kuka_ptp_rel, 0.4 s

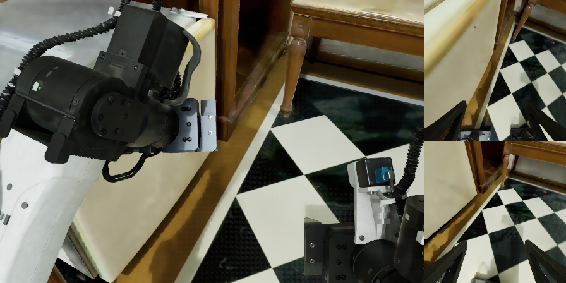R joints 1 36 75 -70 -5 -7, 165 -148 363, 85 11 -51, 17 -98 6, 94. L joints -21 75 116 -87 -10 -23, 255 101 421, 70 -8 -71, 4 -99 15, 94. Camera -99 -4 744, 72 11 -69, 14 -99 0

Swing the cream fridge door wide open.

R: PTP_REL {A1 13.85, A2 -13.91, A3 -7.66, A4 6.33, A5 8.48, A6 5.51}
L: PTP_REL {A1 11.62, A2 8.35, A3 14.40, A4 4.95, A5 10.39, A6 4.02}
